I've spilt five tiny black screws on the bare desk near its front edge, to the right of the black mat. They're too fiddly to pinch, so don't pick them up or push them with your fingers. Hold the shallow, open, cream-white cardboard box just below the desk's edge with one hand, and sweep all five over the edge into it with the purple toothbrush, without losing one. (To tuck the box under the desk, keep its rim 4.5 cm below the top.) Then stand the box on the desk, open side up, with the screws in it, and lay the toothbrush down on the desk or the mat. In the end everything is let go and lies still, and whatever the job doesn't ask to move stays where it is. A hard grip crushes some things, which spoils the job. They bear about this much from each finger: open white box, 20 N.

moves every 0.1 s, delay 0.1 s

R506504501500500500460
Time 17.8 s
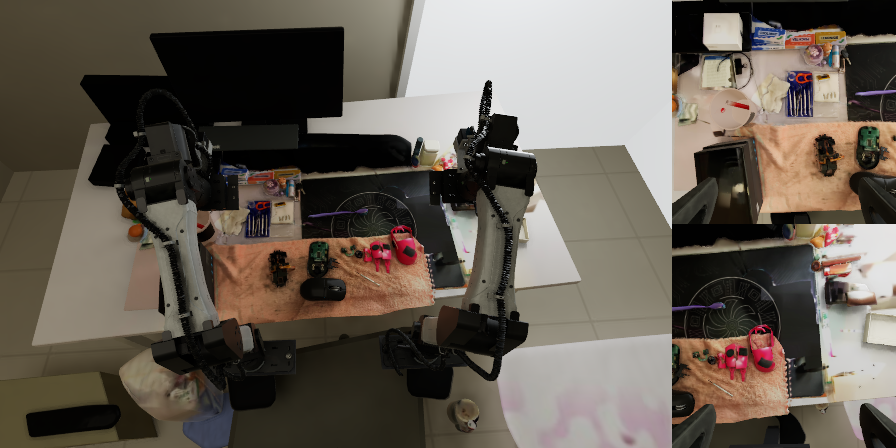C562 R564671361506589546600496494094 L436669355497588548600503501094

R511508502501500500460
R525519504502501500460
R535526507503500500475
R547532510506499500486
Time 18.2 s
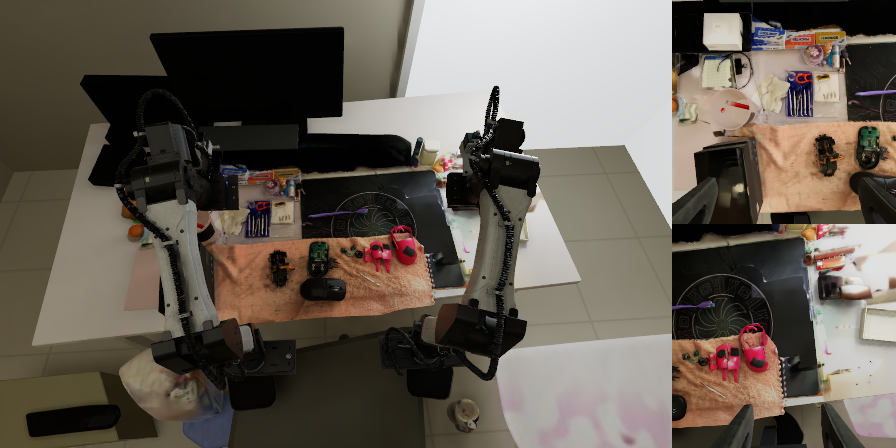C562 R572678360508590542599496489032 L436669355497588548600503501094

R554534515509498500500
R558537519510497499500
R560540523511495499500
R561541525511494498500
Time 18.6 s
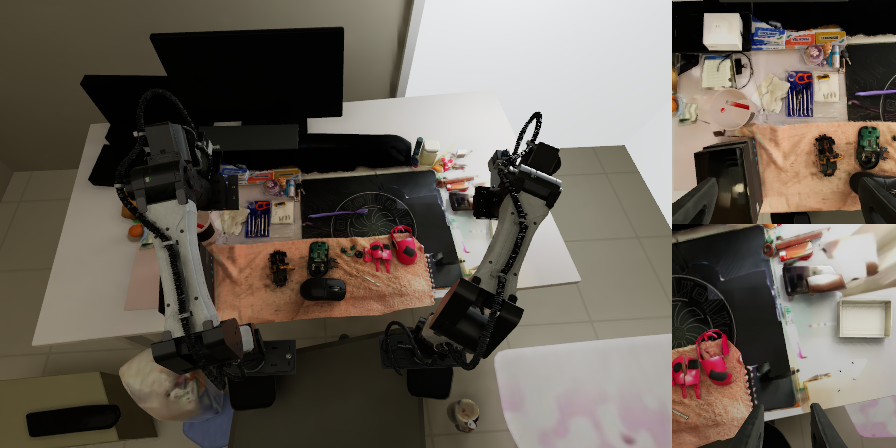C562 R592692362510589544599497483031 L436669355497588548600503501094

R563540524511495498500
R563539524512495497500
R564539523512496497500
R563540522511496497500
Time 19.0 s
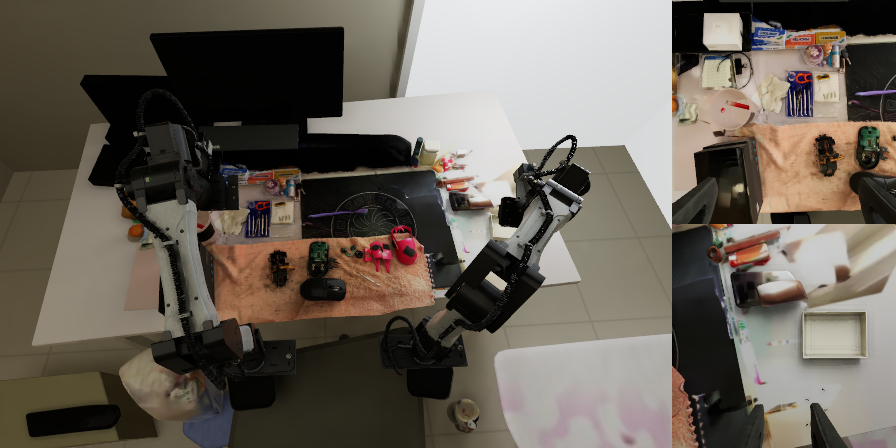C562 R610706366511587548598498481031 L436669355497588548600503501094

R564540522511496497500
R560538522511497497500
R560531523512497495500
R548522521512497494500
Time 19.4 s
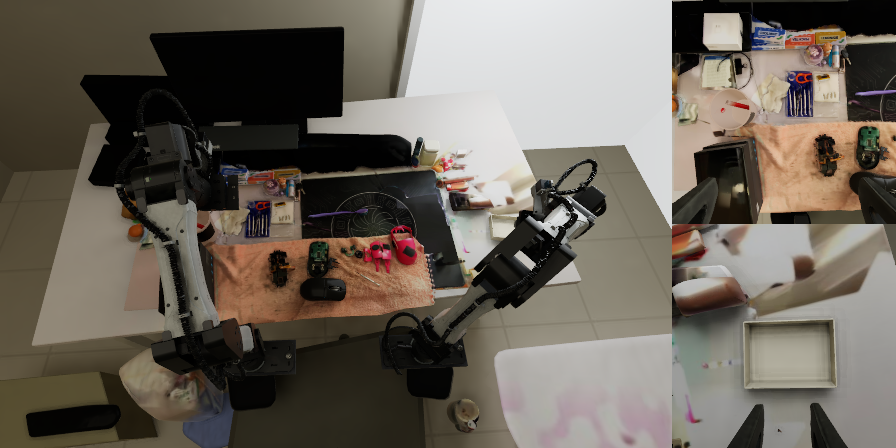C562 R629725370510586550598501479031 L436669355497588548600503501094

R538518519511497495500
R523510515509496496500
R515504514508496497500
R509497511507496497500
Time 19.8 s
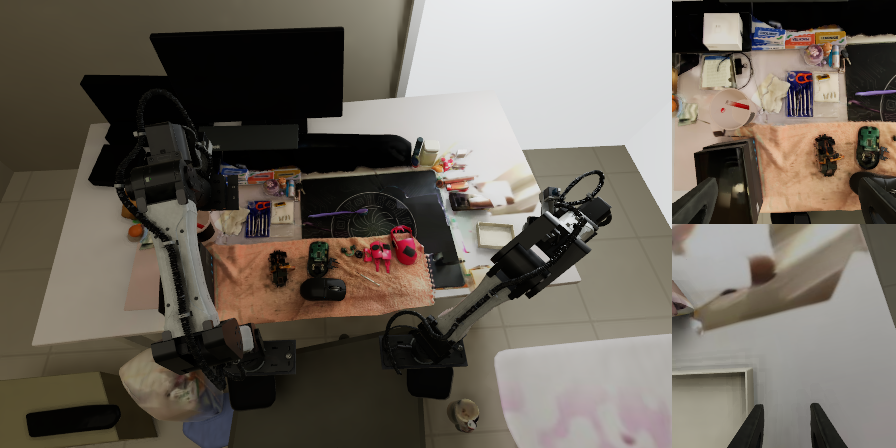C562 R639734373512583554598499479031 L436669355497588548600503501094

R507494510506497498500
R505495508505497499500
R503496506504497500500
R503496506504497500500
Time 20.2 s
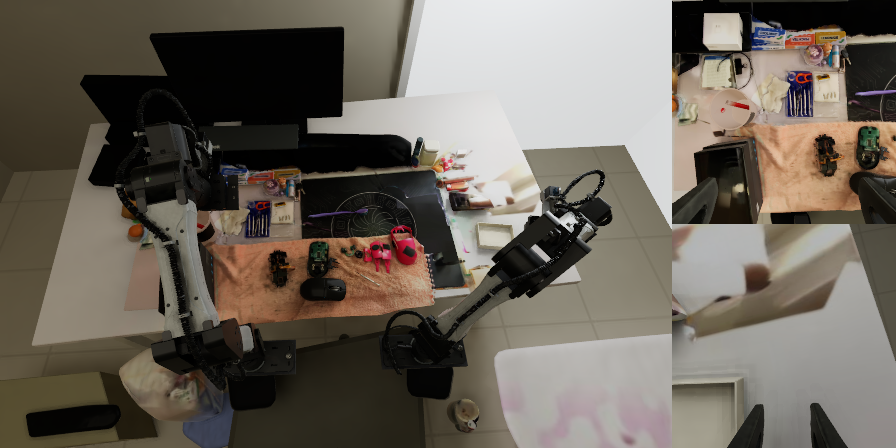C562 R640734374514582555598497480031 L436669355497588548600503501094

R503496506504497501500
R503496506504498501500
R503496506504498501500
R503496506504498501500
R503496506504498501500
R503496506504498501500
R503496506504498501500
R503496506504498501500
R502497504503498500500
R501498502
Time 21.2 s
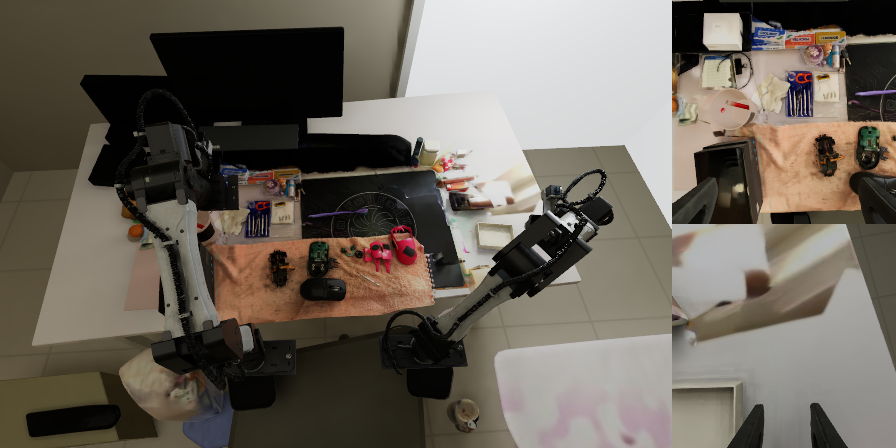C562 R640734375513581557598498481031 L436669355497588548600503501094

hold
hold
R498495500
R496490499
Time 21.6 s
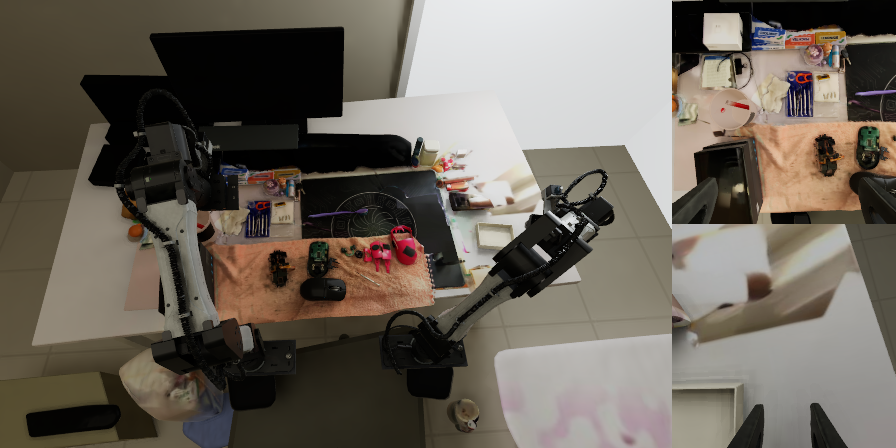C562 R640733375512580558598498481031 L436669355497588548600503501094

R485486494
R473481489
R465488486
R464494487
R475501492
R483505497
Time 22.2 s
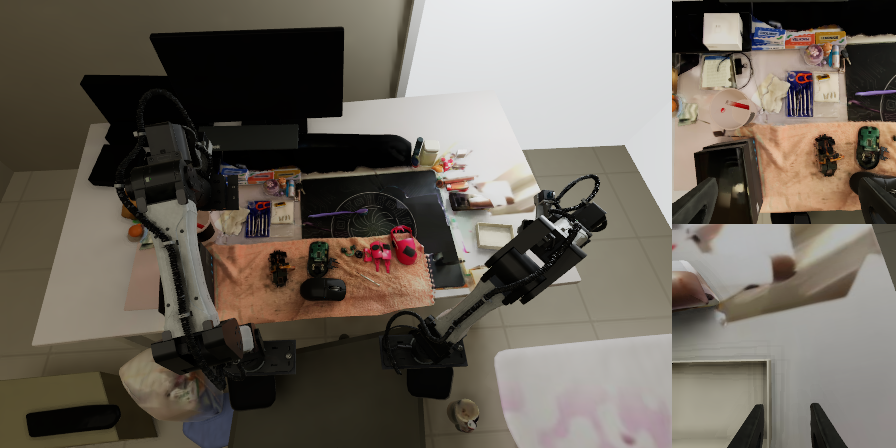C562 R632734369511581557598500481031 L436669355497588548600503501094

R491499502
R494494504502500498500
R493493503
R492493502
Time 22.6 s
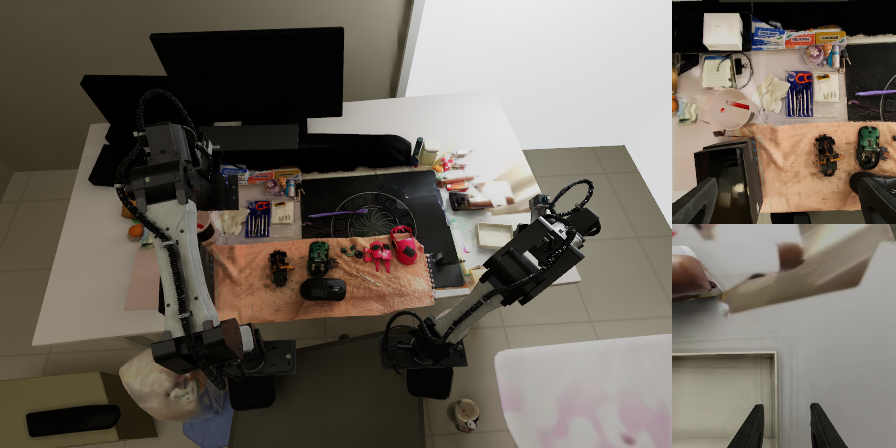C562 R631735369512581558598499481031 L436669355497588548600503501094

R491494502
R491494502
R491494502
R491494502
R491494502
R491494502
R492494501
R495493501
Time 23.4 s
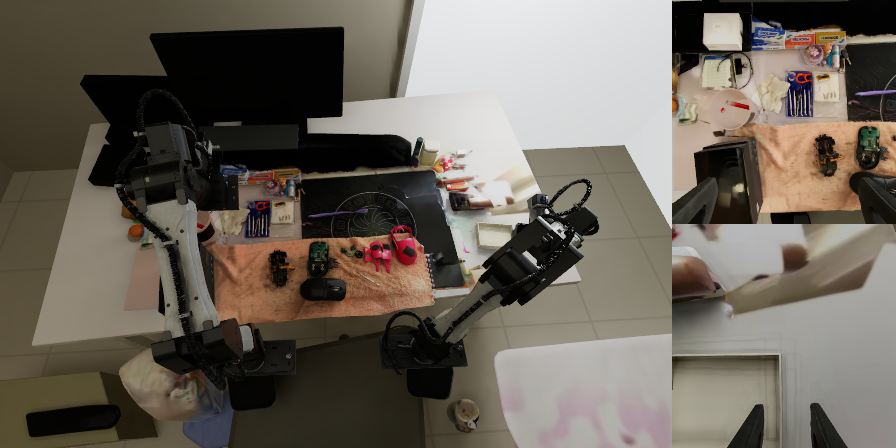C562 R630735369512581558598499482031 L436669355497588548600503501094

R498495500
hold
hold
hold
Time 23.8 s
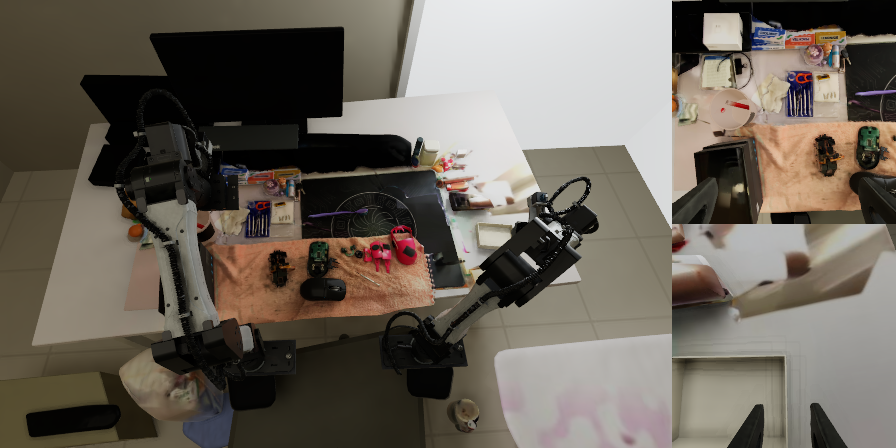C562 R629734370512580559598499482031 L436669355497588548600503501094

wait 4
R501504500
R501508501
R501515501
R501522501
R501527501
R501530501
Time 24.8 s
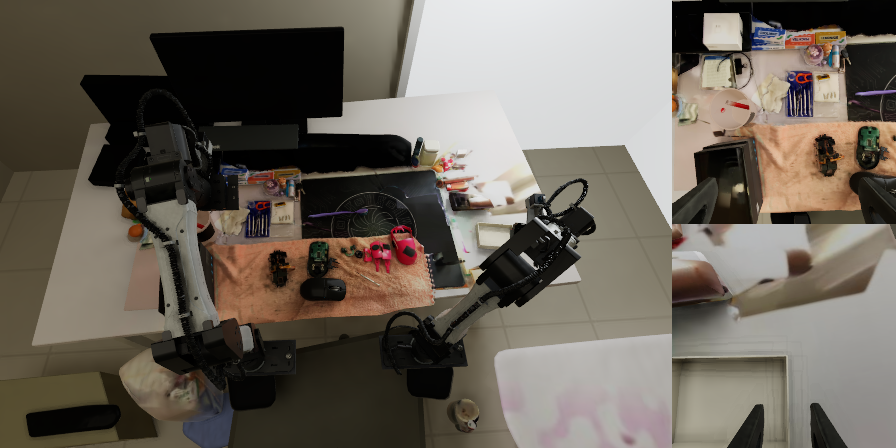C562 R629735370513579560598497482030 L436669355497588548600503501094

R501530500
R500527499498500502500
R500521499498500502482
R500518499498500502482
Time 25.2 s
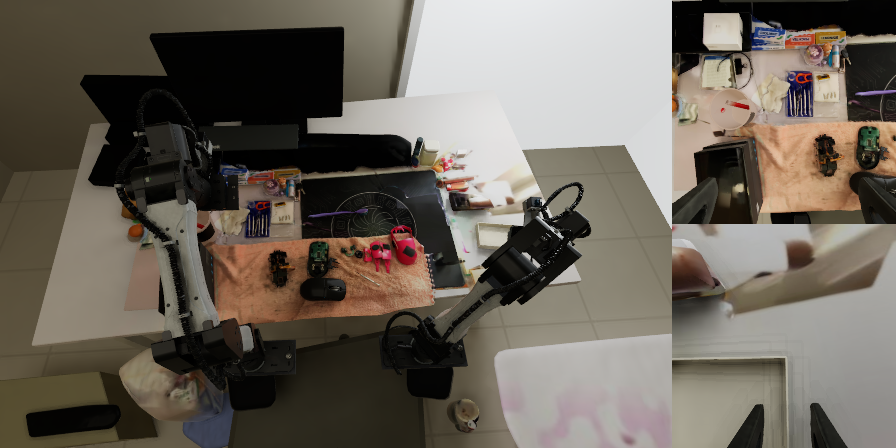C562 R629739370514579560598497482026 L436669355497588548600503501094

R500518499498500503491
R499518498497500503500
R498519498497500503500
R498518498497500503500
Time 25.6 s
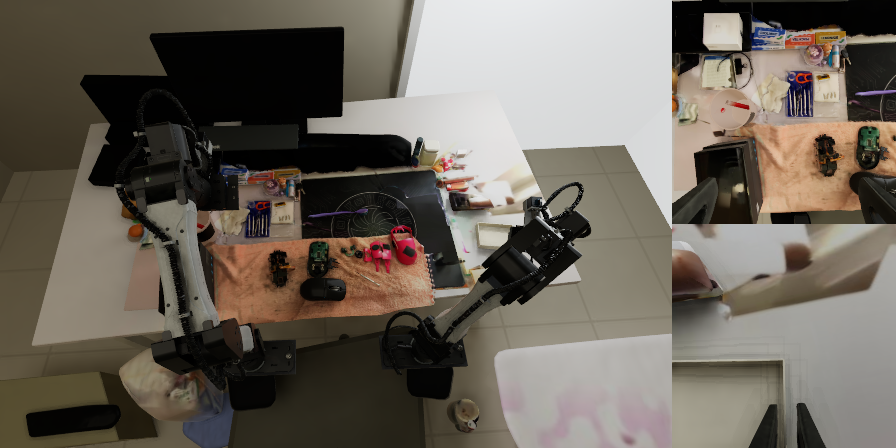C562 R630738371515578561598496482013 L436669355497588548600503501094

R498518498497500503492
R498519497497500504492
R498519497497500504500
R498518497497500503500
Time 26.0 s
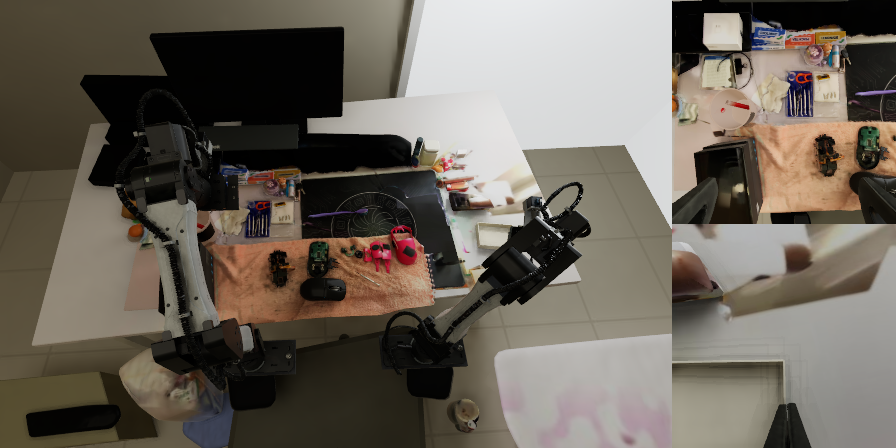C562 R630738371515578561598496482001 L436669355497588548600503501094

R498518497497500504500
R498518497497500504500
R498518497497500503500
R498518497497500504500
R498518497497500504500
R498518497497500504500
R498518497497500503500
R498518497497500503500
R498518497497500504500
R497518496497501504500
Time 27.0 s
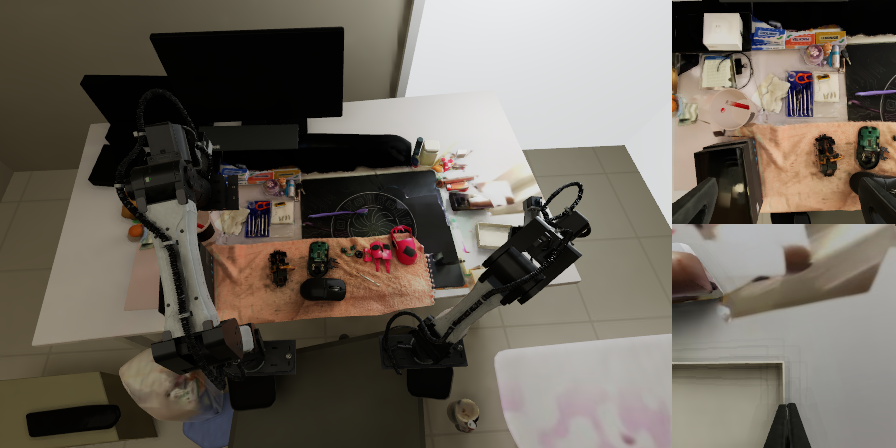C562 R630738371515578561598496482001 L436669355497588548600503501094

R497518496497501504500
R497518496496501504500
R497518496496500504500
R497518496496500504500
R497518496496500504500
R497518496496500504500
R497518496496500504500
R497518495496500504500
R497518494496501504500
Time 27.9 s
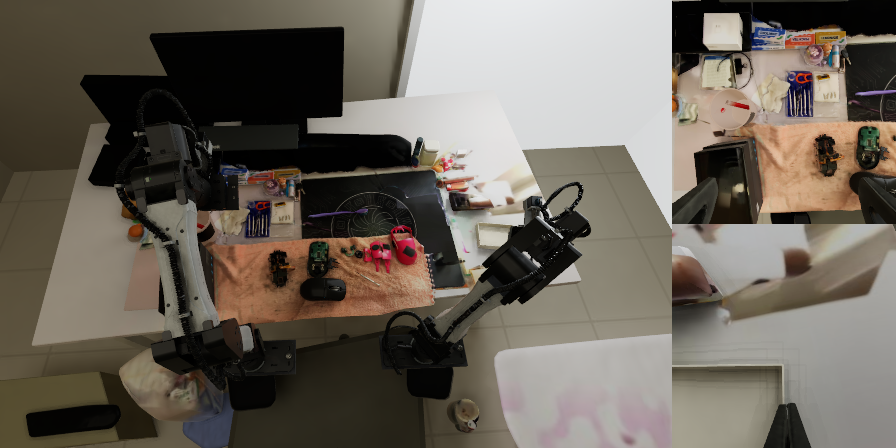C562 R630738372515577562598496482001 L436669355497588548600503501094

R497518494495501504500
R497518494495501504528
R497518494495501504528
R496517493495501504515
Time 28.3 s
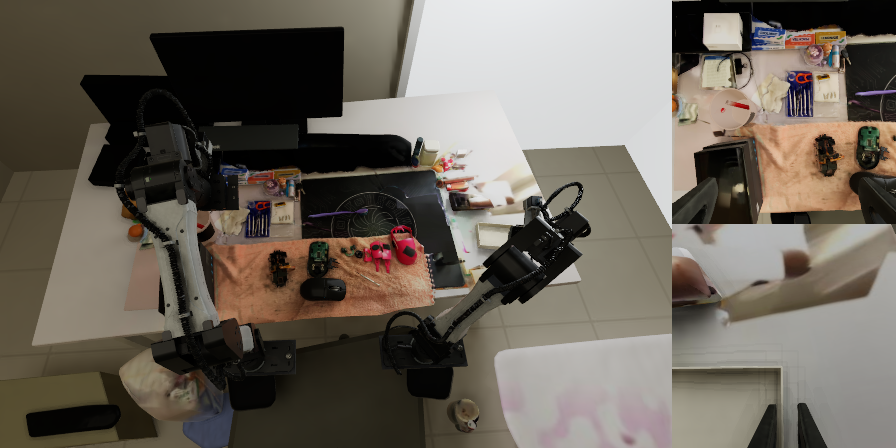C562 R630740372514577562598496482021 L436669355497588548600503501094

R497509494496501502500
R499505495497501501500
R499505495497501501500
R499506495497501501500
R499507495497501501500
R499510495497501501500
R499512495497501501500
R499513495497501501500
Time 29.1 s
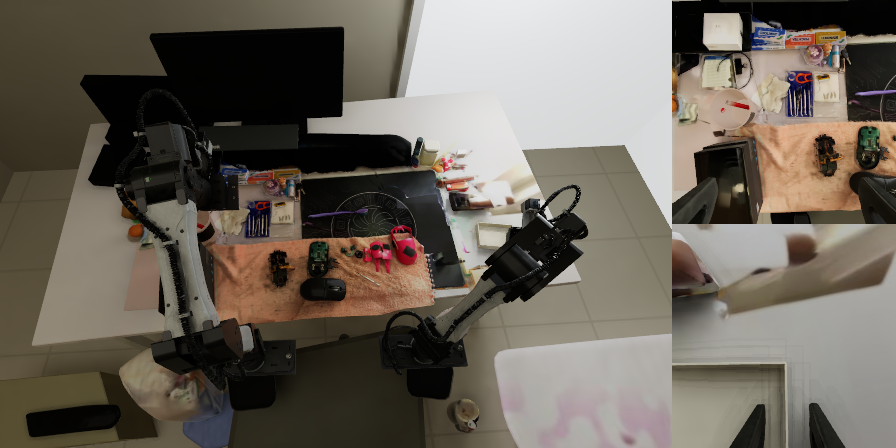C562 R629742371513578561598498482029 L436669355497588548600503501094

R499513496
R501510496498501500483
R501508497498501500483
R501508497498501500491
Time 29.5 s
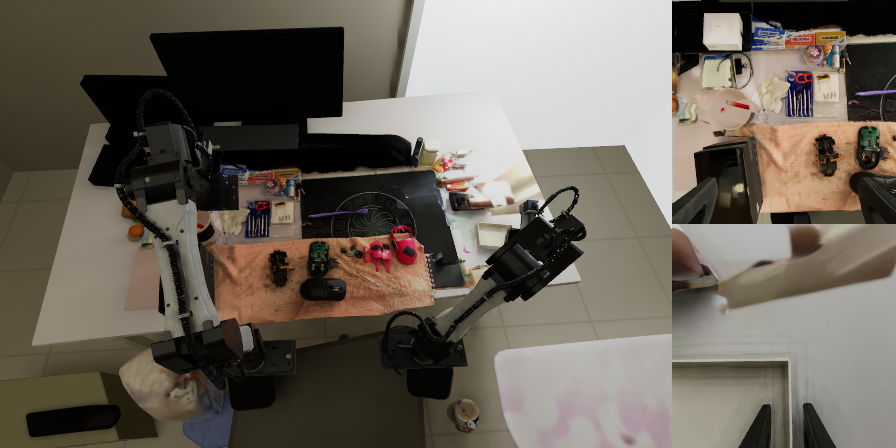C562 R629743371512579561598499482017 L436669355497588548600503501094

R501508496
R501508496
R501508496
R501508496498501500492
R501508496498501500492
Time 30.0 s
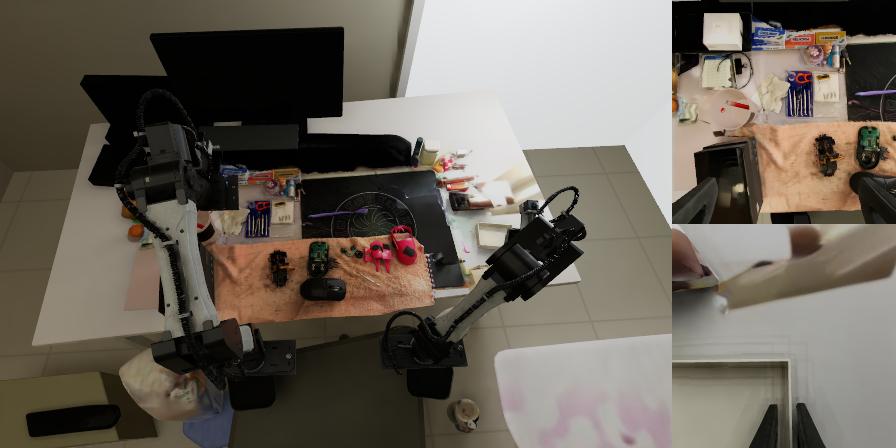C562 R629743371512579561598499482010 L436669355497588548600503501094

R501508496
R500508495497501501500
R500508496497501501500
R500508496497501501500
R500508496497501501500
R500508496497501501500
R500508496497501501500
R500508496
R500508496
R500508496
R500508496497501501500
R500508496
R500503496497501501500 L504504502501503500460
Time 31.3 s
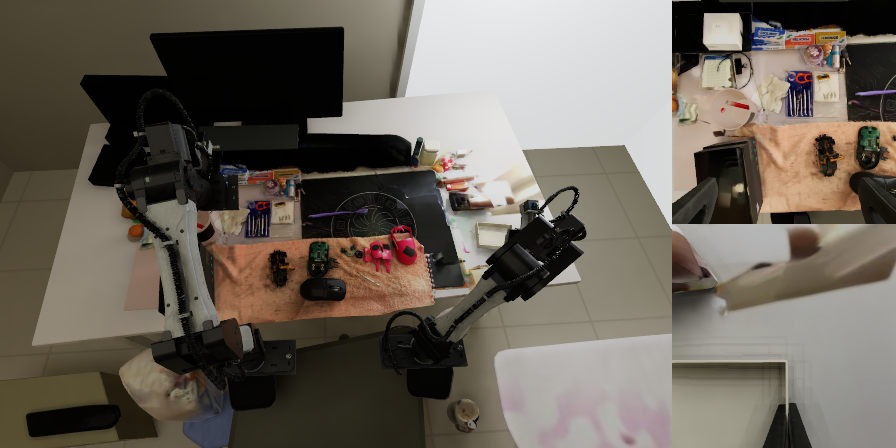C562 R629743371512578561598498482002 L436669355497588548600503501094

R500498496 L509507504501506500460
R500485494 L520516509503514500472
R500473493 L531520515507521500491
R503458484498499500500 L544526522510530498495
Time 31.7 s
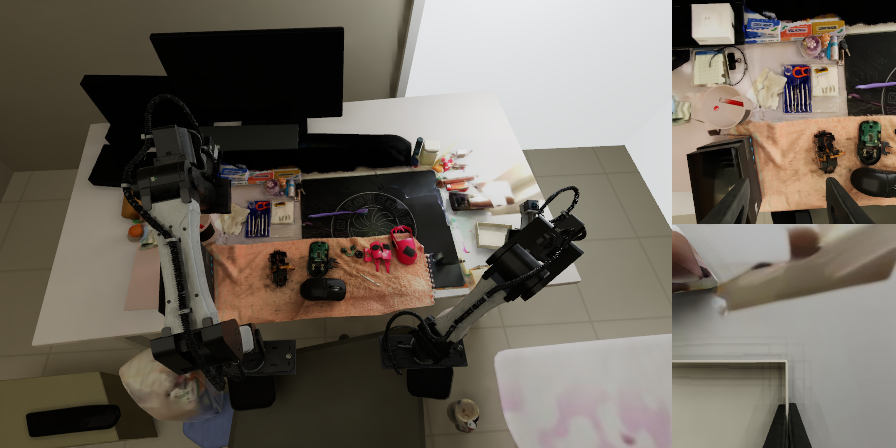C562 R629743371512579561598499482002 L439675356500590544600502496049

R506443475499498499500 L551526527514535497500
R512438460501495496500 L555526531516538495500
R516439448503493495500 L557526533517540494500
R512454436504489497500 L559524534517541493500
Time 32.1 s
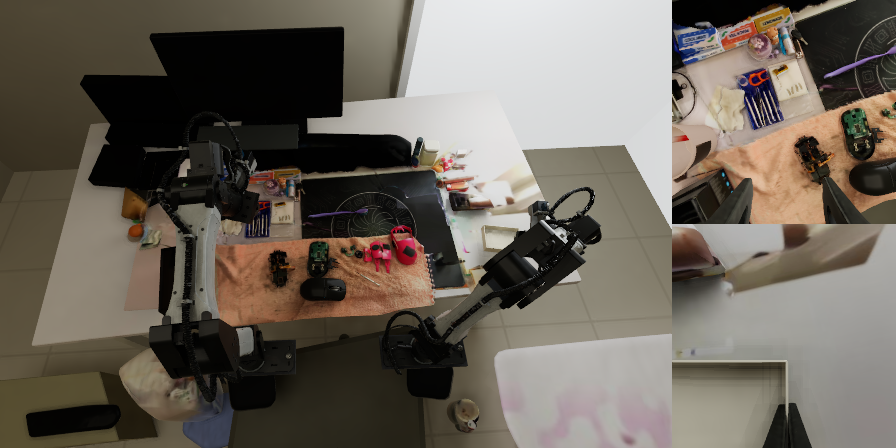C562 R633733359512582557598499481002 L454691361520588544592499461047

R506466433505486499500 L560527535516541492500
R502476432505483499500 L561532535514542491500
R501481433506482498500 L561534532513542490500
R500486442507482499500 L562532531513542489500
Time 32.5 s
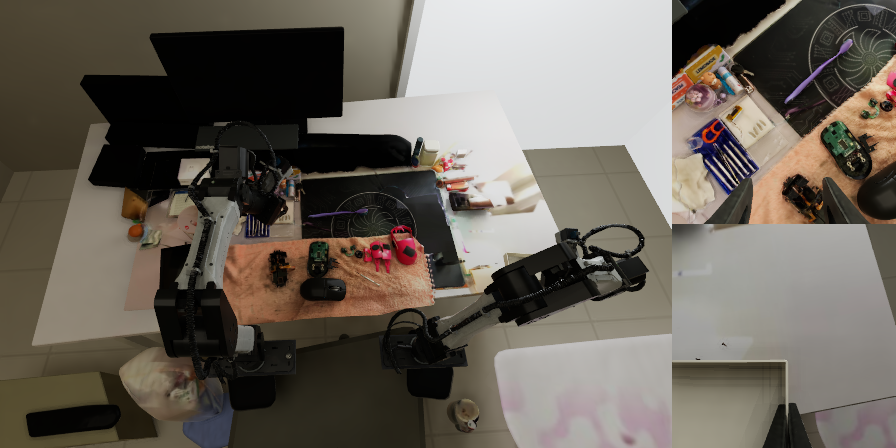C562 R639729338510582557599498486002 L468702370539583540574498432047

R497492449507483501500 L562532528512542488500
R493492465506485501500 L562532526511542487500
R491488478506487501500 L561528526511542486500
R491485492506490500500 L556524525511537486500
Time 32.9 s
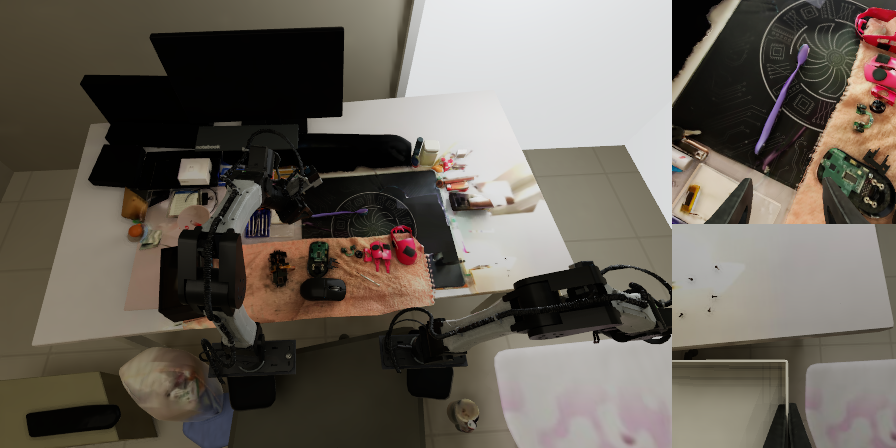C562 R642731319503581558600498498002 L487720378559578519538494407047

R492484500506493501500 L550525520510533487500
R493485503506496501500 L537525511508525489500
R495485503506498502500 L527524506506518490500
R496485503506499502500 L517516503504512492500
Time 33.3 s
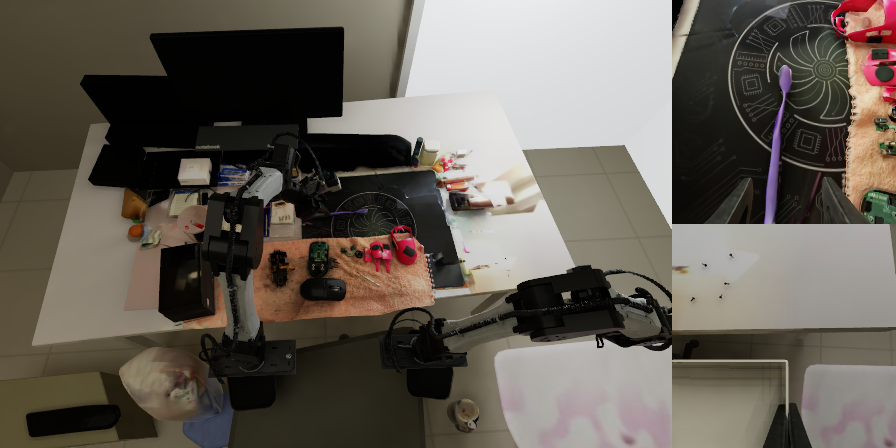C562 R641730318501581559600497503002 L497732384568573507513498401047

R496485503506499502500 L513509503504508493500
R496485502506499502500 L511502502503506493500
R496486502506499502500 L511498502502504494500
R497486502506500502500 L510498499501504494500
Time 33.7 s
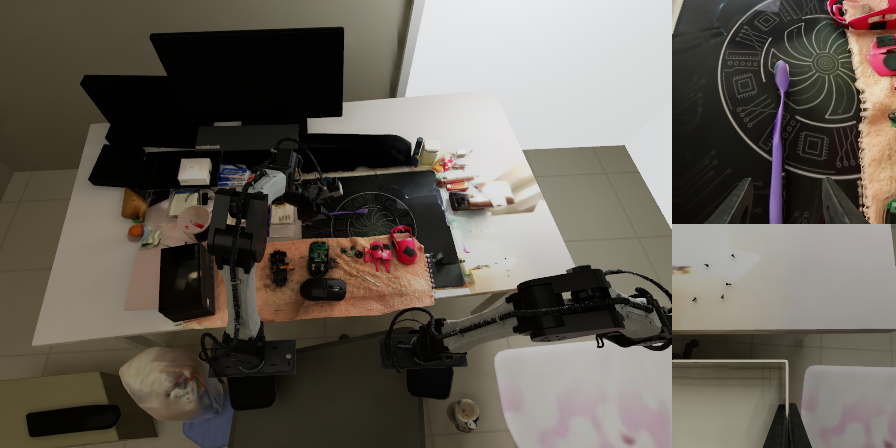C562 R641730318500581559600497504002 L498735385569572506509501400047

R497486502506500502500 L509498498500503495500
R497485502506500502500 L509499497499503495500
R497486502505500502500 L509499497499503495500
R497486502505500502500 L509499496498503495500
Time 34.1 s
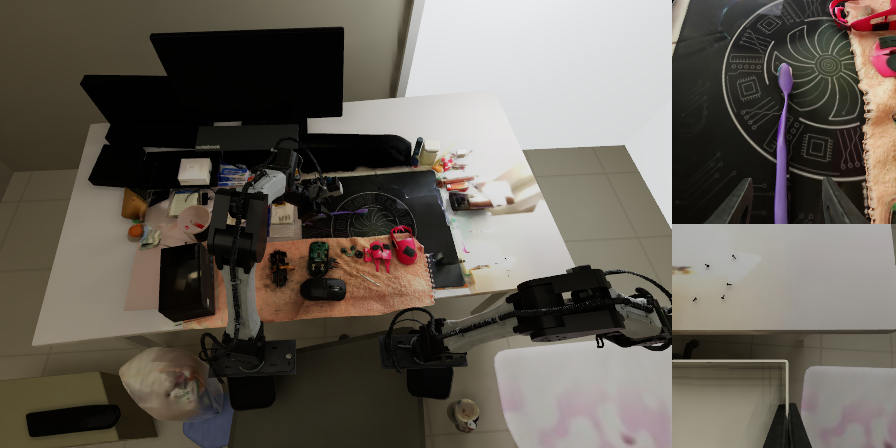C562 R641730318500581559600497504002 L498735386569572508509502400047

R497486502505500502500 L509499496498503495500
R497486502505500502500 L509499496498503495500
R497486502505500502500 L509499496498503495500
R496488502505500502500 L508499496498503495500
R495491501504500502500 L507500497498503496500
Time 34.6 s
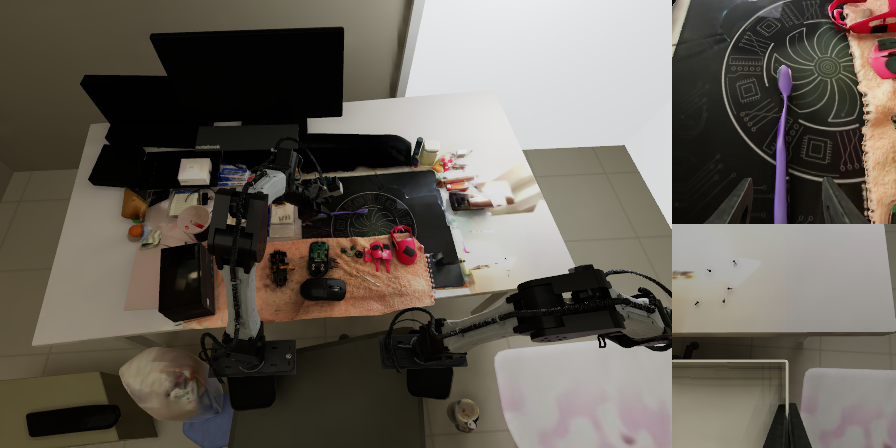C562 R641728318500579561600497504002 L499735385571570506508501400047

R496495501 L505499498499502497500
R497496501 L504498499
R498496501 L504497499
R498496501 L503498499
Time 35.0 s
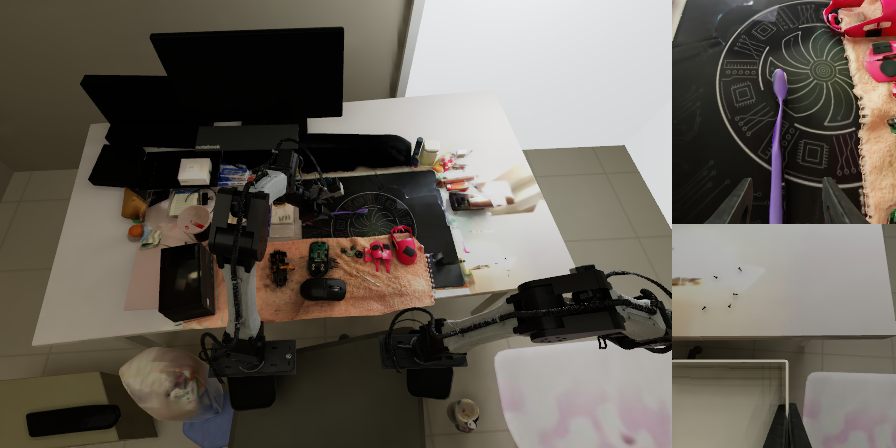C562 R640728319499578562600498504002 L499735385572570505507501400047

R499496501 L503498500
R499497500 L503498500
R499497500 L503498500
R499497500 L503498500
R499497500 L503498500
R499497500 L503498500
R499497500 L502498500
R499498500 L502499500
hold
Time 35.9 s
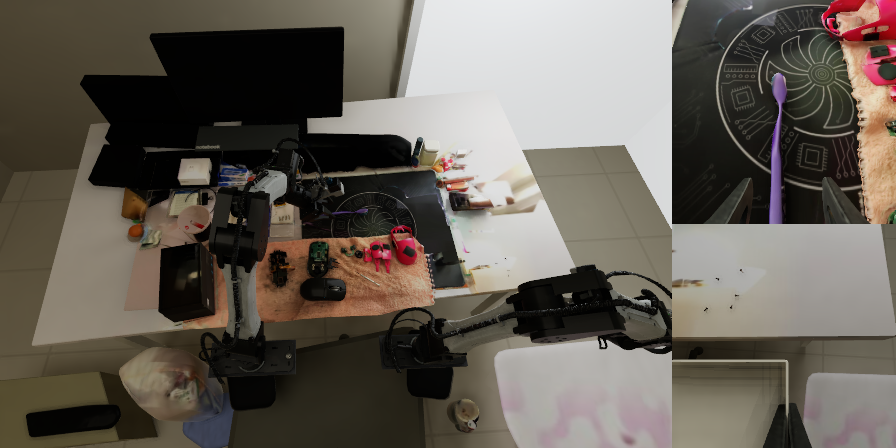C562 R640727319499578563600499504002 L500735385573569505506501400047

hold
hold
L499504502
L499507505500501500500
L498513508
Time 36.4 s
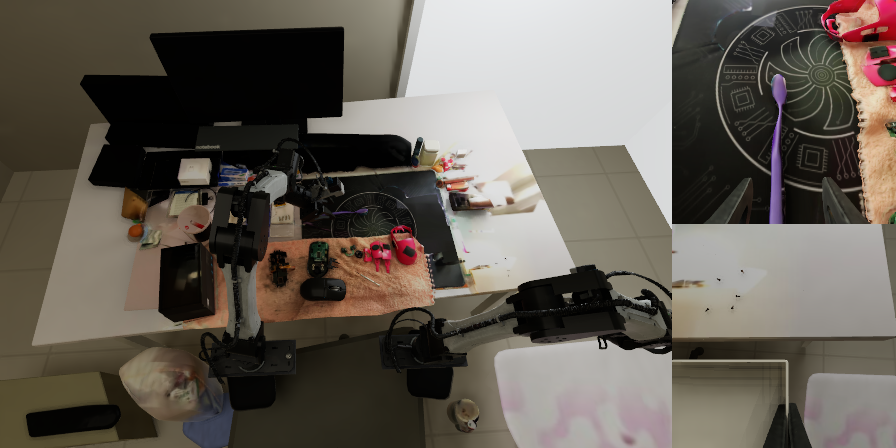C562 R640727319499578563600499504002 L500735385573568505506501400047

L497517510500502500500
L496518508
L496517505
L497516502
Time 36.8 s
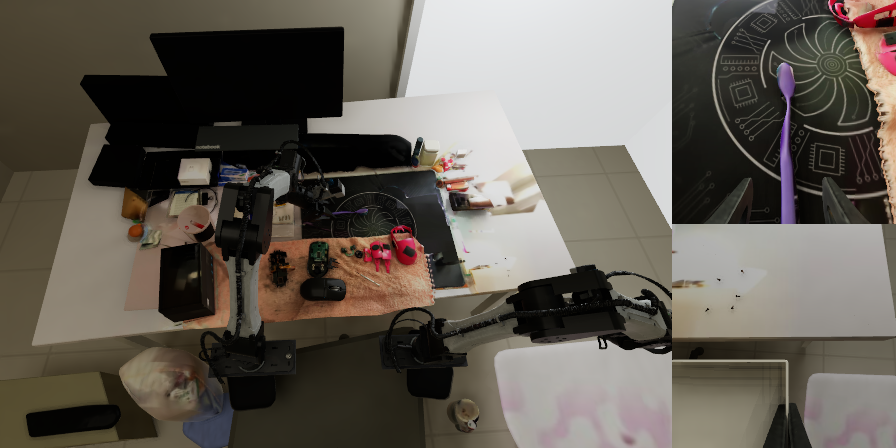C562 R640727319499578563600499504002 L501742387573569502503499400047

L497516502
L497516501
L496516499
L496513497
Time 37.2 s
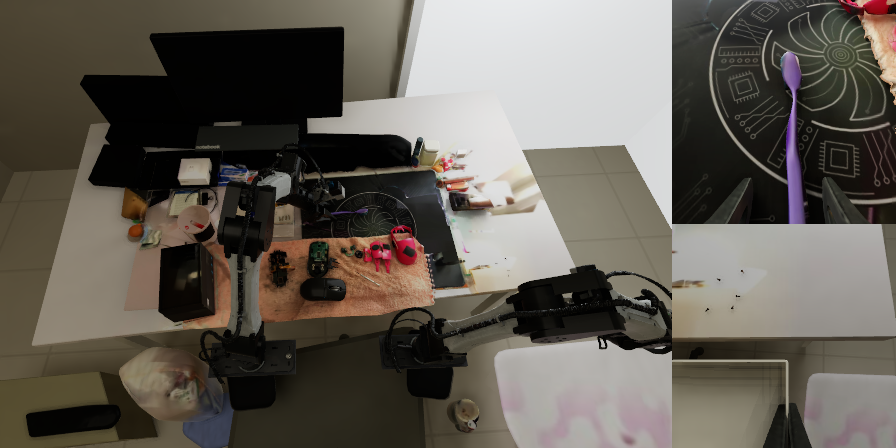C562 R640727319499578563600499504002 L501744389573568503503502400047

L494514496
L494515494497499502484
L493516494497499502484
L493516493497499502484
